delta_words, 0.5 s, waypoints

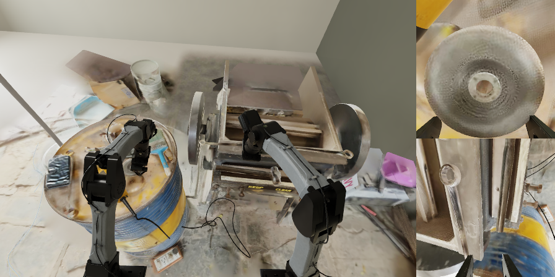R 185 659 483, 6 92 39, -9 40 -91, 32. L -290 789 492, -23 97 -6, -7 4 100, 89. Camera 838, 2 77 64, 100 -3 0

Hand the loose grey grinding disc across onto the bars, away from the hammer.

R right 0 open 1 L right 11 up 14 away 3 tipaway 1 tipright 2 close 17
